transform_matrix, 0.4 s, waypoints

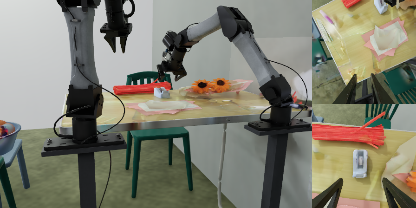R 549 -109 94, 61 8 -79, 12 -99 -1, 87. L 306 167 241, 37 -16 -92, -42 -91 -2, 32. Camera -709 325 262, 94 -28 -22, -28 -96 1
right matrix: 0.785 0.118 0.608 0.549 0.088 -0.993 0.080 -0.109 0.613 -0.009 -0.790 0.094; gripper: 0.087
left matrix: 0.829 -0.420 0.369 0.306 -0.390 -0.908 -0.155 0.167 0.400 -0.016 -0.916 0.241; gripper: 0.032

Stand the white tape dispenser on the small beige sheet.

right matrix: 0.775 0.101 0.623 0.562 0.077 -0.995 0.065 -0.095 0.627 -0.002 -0.779 0.091; gripper: 0.089
left matrix: 0.821 -0.455 0.345 0.302 -0.421 -0.891 -0.172 0.183 0.386 -0.004 -0.922 0.240
